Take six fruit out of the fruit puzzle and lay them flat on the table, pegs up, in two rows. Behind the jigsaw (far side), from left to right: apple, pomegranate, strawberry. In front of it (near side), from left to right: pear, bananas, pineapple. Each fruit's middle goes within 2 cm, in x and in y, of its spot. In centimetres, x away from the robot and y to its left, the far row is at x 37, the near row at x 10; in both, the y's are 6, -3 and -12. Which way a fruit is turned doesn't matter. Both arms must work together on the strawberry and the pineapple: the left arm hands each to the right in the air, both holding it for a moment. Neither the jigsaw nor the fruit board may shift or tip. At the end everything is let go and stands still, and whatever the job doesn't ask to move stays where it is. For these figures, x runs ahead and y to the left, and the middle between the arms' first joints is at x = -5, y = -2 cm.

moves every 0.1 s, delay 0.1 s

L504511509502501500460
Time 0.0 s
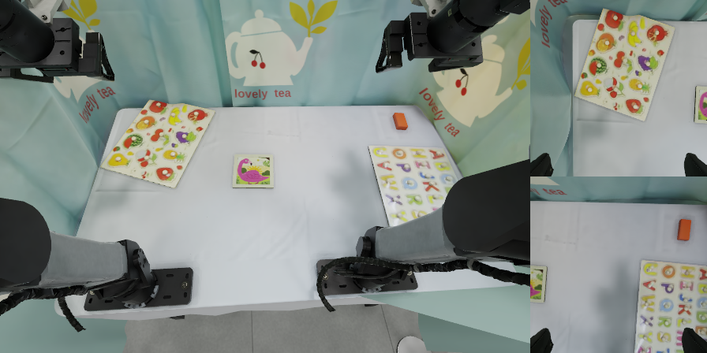C557 R564569349496588547600501507094 L428569339498589546600499506093

L509521517503503500460
L512530525505503500460
L512528531507502500469
L511524535510501501479
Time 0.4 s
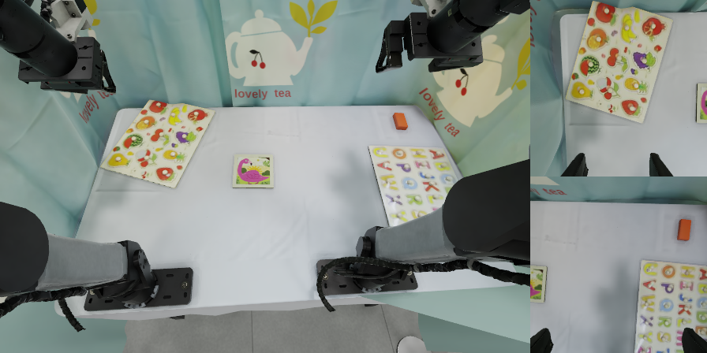C557 R564569349496588547600501507094 L431579342501590543600498502038

L507513529510500501493
L507514530510500501500
L508517532510500500500
L511525534509501500500
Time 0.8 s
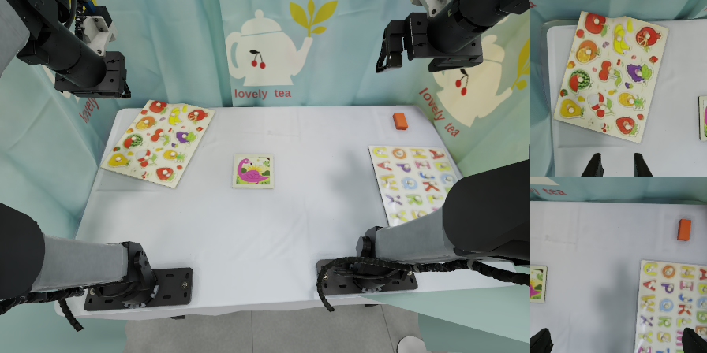C557 R564569349496588547600501507094 L434587350502588548600499499024

L508519529508500500500
L507520531508500500500
L508521533508500500500
L511527536508501500500
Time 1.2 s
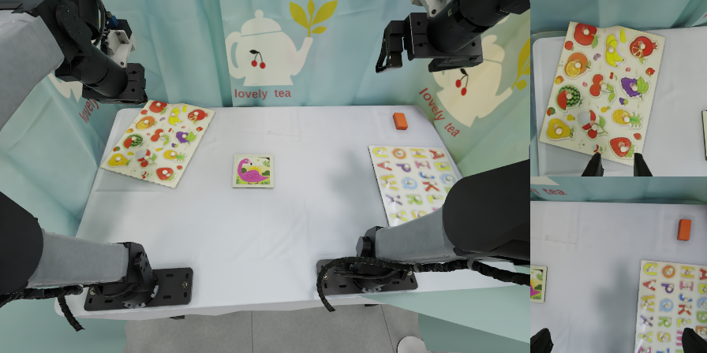C557 R564569349496588547600501507094 L438595356503586552600499496024

L509522530507500500500
L508521531508500500500
L508521533509500500500
L511527536508501500500
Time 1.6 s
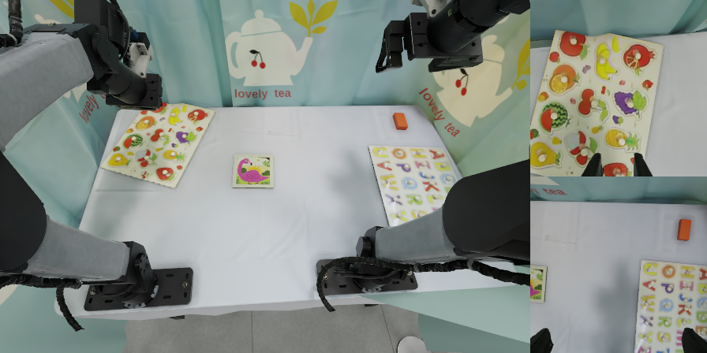C557 R564569349496588547600501507094 L441604364504584554600499494024

L509522529506501499500
L509521529507501499500
L509520531509501499500
L513527535509502499500
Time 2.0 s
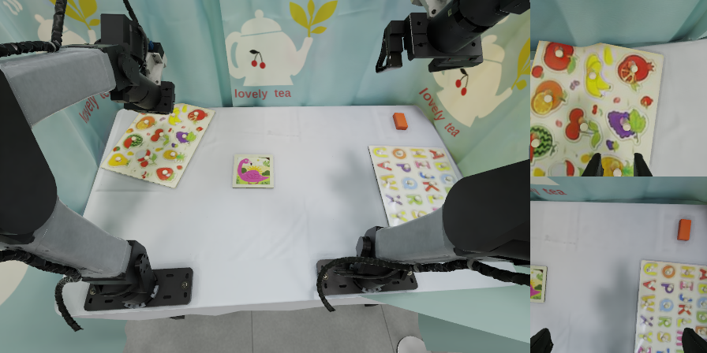C557 R564569349496588547600501507094 L444613371506582557600499491024

L511523528507501499500
L510522528507501499500
L508517528508501499500
L508518529508501499500
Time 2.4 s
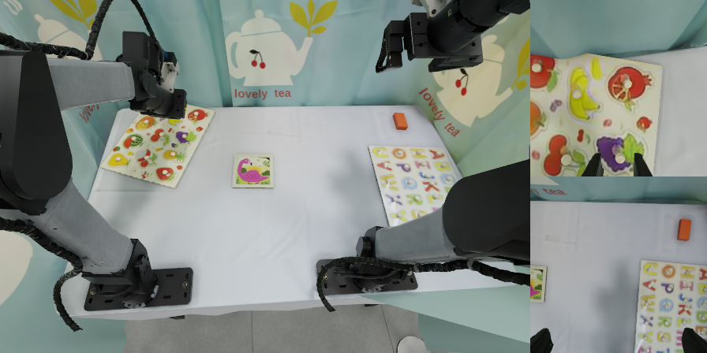C557 R564569349496588547600501507094 L447622378507580560599499489024

L508519524506501499500
L508515520505501499500
L506509515505500499500
L505507514505500500500
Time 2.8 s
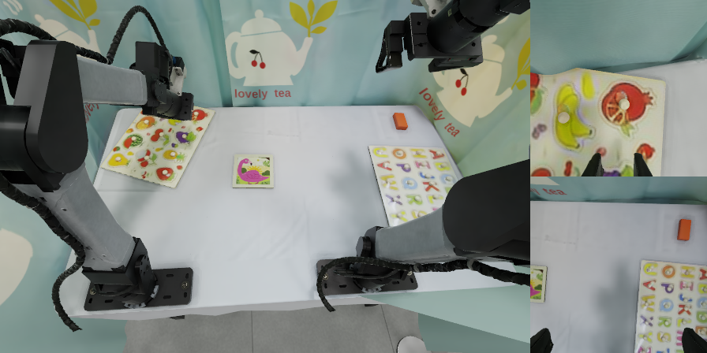C557 R564569349496588547600501507094 L449628384508578562599500487024

L504506512504500500500
L503509511503500500500
L502510510
L502509510503500499500
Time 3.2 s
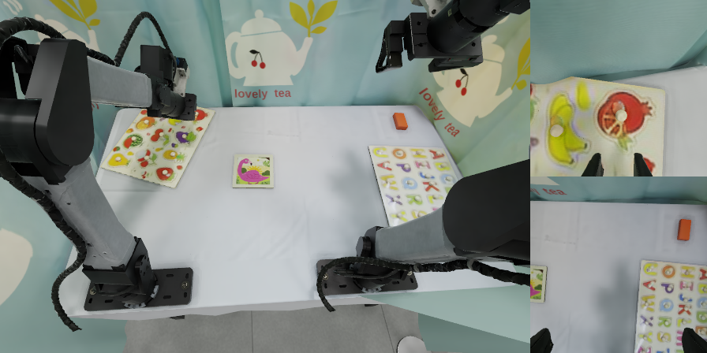C557 R564569349496588547600501507094 L450630386509576564599500486024

L503507511503501499500
L503505510503501499500
L503504508
L502502507
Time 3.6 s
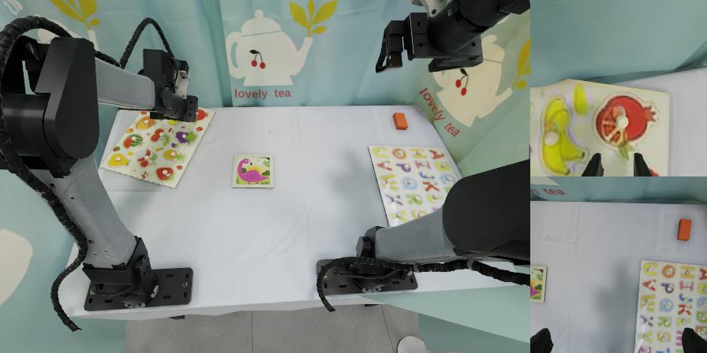C557 R564569349496588547600501507094 L450633388509576565599500486024

L502500506
L502500506
L502500505
L502501505
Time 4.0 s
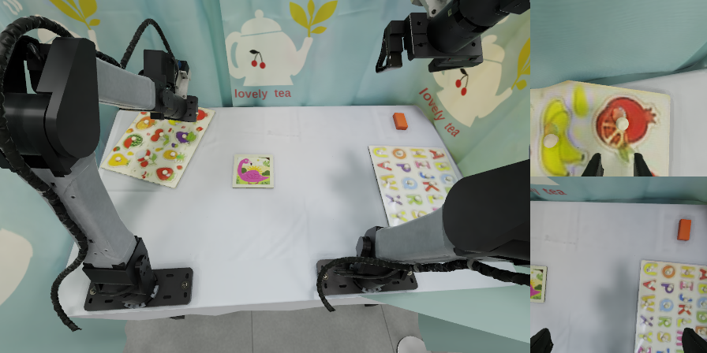C557 R564569349496588547600501507094 L450633388509575565599500486024

L502500505
L502499504
L502498503
L502497503
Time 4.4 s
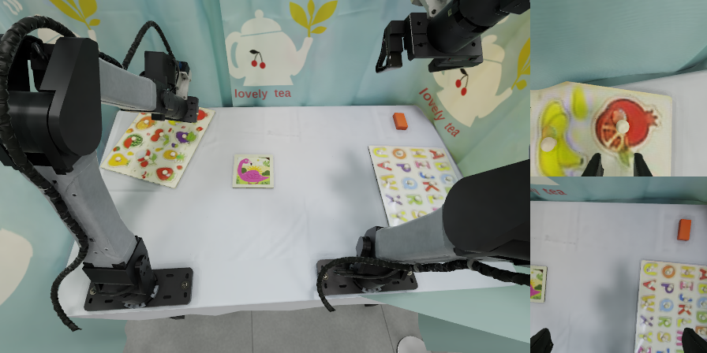C557 R564569349496588547600501507094 L450634389509575565599500486024

L502497502
L501498502
L501498501
hold
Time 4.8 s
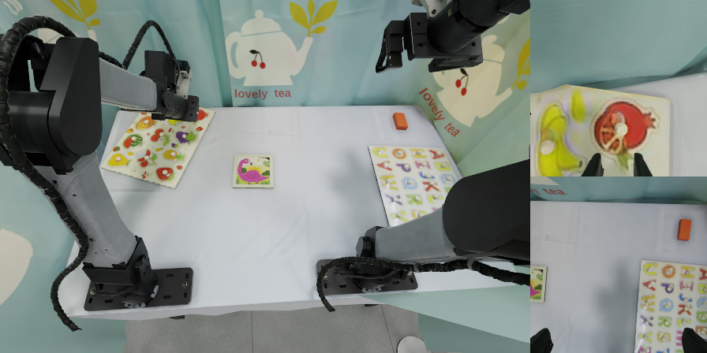C557 R564569349496588547600501507094 L451633389510575566599500486024

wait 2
L501506504
L502511507
L503514509
L503514508
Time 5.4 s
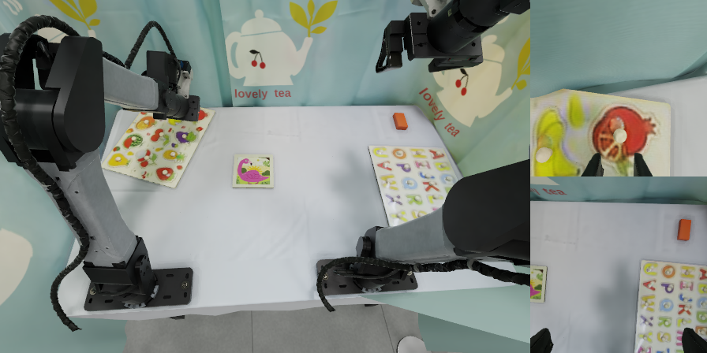C557 R564569349496588547600501507094 L451635391510575566599500485024

L502509507
L501505508
L500504508
L500505508
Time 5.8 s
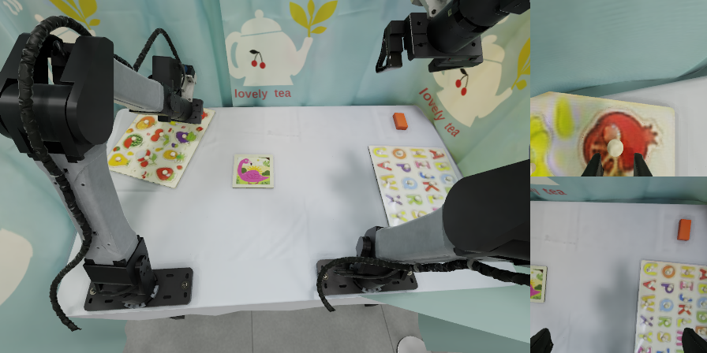C557 R564569349496588547600501507094 L452639393510575565599500485024

L500507507
L499506505
L499504503
L498501501
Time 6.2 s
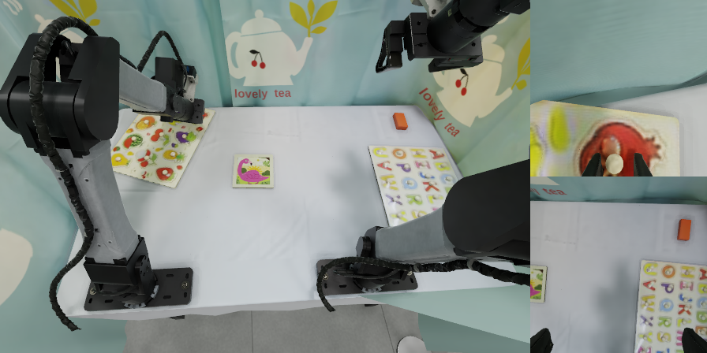C557 R564569349496588547600501507094 L453641395510575565599500484024

hold
hold
hold
hold
hold
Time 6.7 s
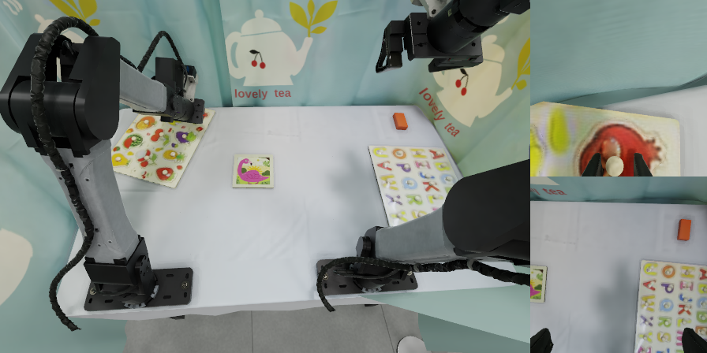C557 R564569349496588547600501507094 L453640395511575566599500485024

hold
L498501500500499501482
L497501500500499501482
L497501500500500501492
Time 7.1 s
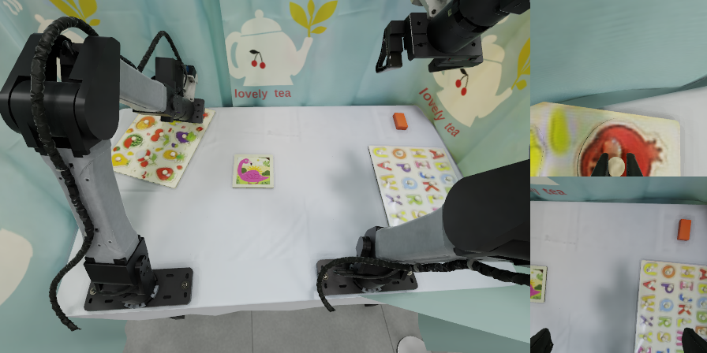C557 R564569349496588547600501507094 L453640395510574566599499485012

L498501499500500500495
L499491501500500500495
L500480502
L500477502
